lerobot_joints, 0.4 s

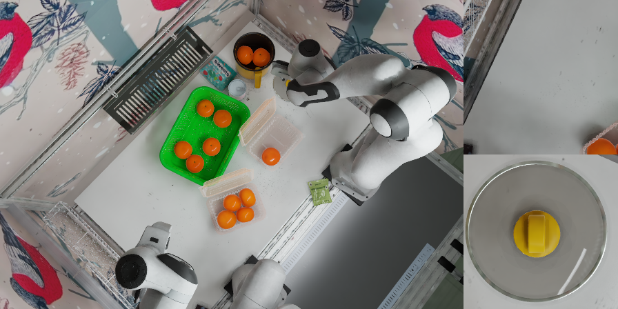R joints 11 -2 -24 -156 -2 154 100, 390 -397 145, -1 0 -100, -92 -40 1, 77. L joints 12 -46 4 -143 2 97 34, 299 396 452, 1 -1 -100, 42 -91 1, 0. Camera 211 190 1523, 12 -14 -98, -74 -67 1
{"right_j1.pos": 10.9, "right_j2.pos": -1.7, "right_j3.pos": -24.4, "right_j4.pos": -156.1, "right_j5.pos": -2.3, "right_j6.pos": 154.2, "right_j7.pos": 99.8, "right_grip.pos": 98, "left_j1.pos": 11.8, "left_j2.pos": -45.7, "left_j3.pos": 3.7, "left_j4.pos": -142.7, "left_j5.pos": 2.4, "left_j6.pos": 97.3, "left_j7.pos": 34.3, "left_grip.pos": 0}

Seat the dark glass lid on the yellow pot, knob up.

{"right_j1.pos": 10.2, "right_j2.pos": 5.7, "right_j3.pos": -24.6, "right_j4.pos": -153.4, "right_j5.pos": 7.0, "right_j6.pos": 158.5, "right_j7.pos": 90.4, "right_grip.pos": 88, "left_j1.pos": 11.8, "left_j2.pos": -45.7, "left_j3.pos": 3.7, "left_j4.pos": -142.7, "left_j5.pos": 2.4, "left_j6.pos": 97.3, "left_j7.pos": 34.3, "left_grip.pos": 0}
